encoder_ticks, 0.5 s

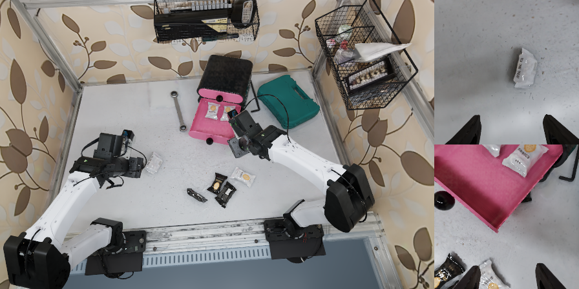R joints 36 74 55 -40 13 8, 282 -148 152, 53 11 -84, 38 -92 12, 53. L joints -15 57 41 -46 0 0, 237 241 128, 46 -13 -88, -27 -96 0, 63. Camera -193 -37 969, 50 -3 -87, -8 -100 -1
2456,2894,2673,1590,2198,2136,53,1876,2696,2515,1529,2048,2048,63

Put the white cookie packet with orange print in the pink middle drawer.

2386,2835,2531,1534,1967,1781,65,1876,2696,2515,1529,2048,2048,64
